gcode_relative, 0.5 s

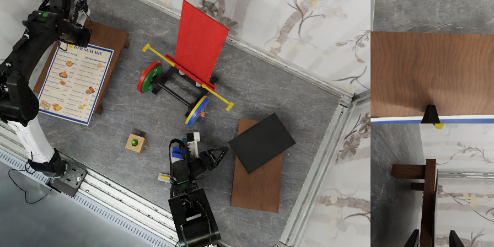R 327 -197 89, 86 -50 -7, 7 -3 100, 34. L 458 440 99, 29 6 -96, 17 -99 -1, 0. Camera 203 -118 1022, 16 9 -98, 46 -89 -1

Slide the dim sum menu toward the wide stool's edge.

T1 G91 G1 X0.0 Y0.0 Z0.0 A0.0 B0.0 C0.0 S34.3
T2 G91 G1 X-14.6 Y-2.0 Z0.0 A0.0 B0.0 C-0.2 S0.0
